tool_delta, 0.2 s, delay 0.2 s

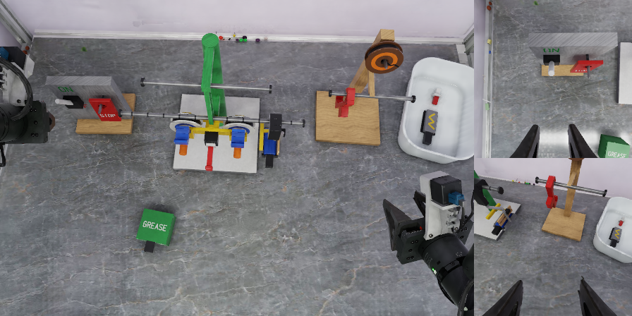R 273 601 133, -20 53 82, 97 0 23, 50. L -348 596 279, 1 89 45, 100 -1 -1, 29. Camera 817, 0 94 33, 100 0 0

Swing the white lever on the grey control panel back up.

done
